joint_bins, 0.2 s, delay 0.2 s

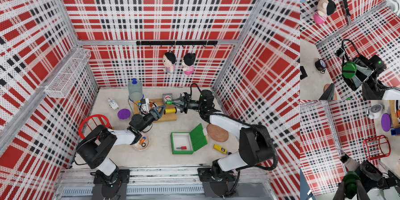R joints 14 85 51 27 -62 97, 338 -64 270, 23 97 -6, -24 0 -97, 17. L joints -40 88 32 70 12 -62, 310 3 262, 60 -77 22, -52 -15 84, 40. Camera -140 91 837, 66 -2 -75, -2 -100 1

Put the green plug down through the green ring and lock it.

128 128 128 128 128 128 10 127 134 135 128 127 130 111
